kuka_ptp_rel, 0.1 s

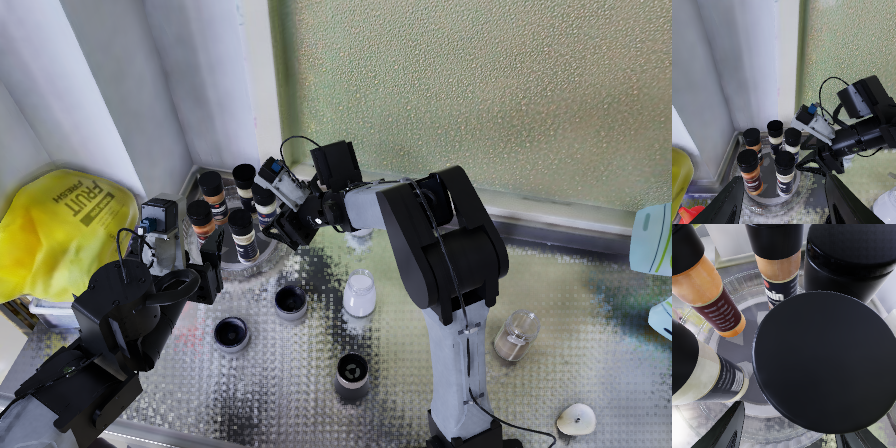R joints 18 116 67 1 -33 -27, 434 6 62, 37 69 -62, 86 -51 -6, 63. L joints -36 40 26 5 -20 -3, 275 97 256, 95 -28 -16, -28 -96 -1, 59. Camera -139 -46 805, 60 -6 -80, -10 -100 0

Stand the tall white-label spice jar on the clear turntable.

R: PTP_REL {A1 -1.39, A2 -3.04, A3 -0.04, A4 -3.54, A5 -1.06, A6 -1.35}
R: GRIP(62.9)
L: GRIP(59.4)
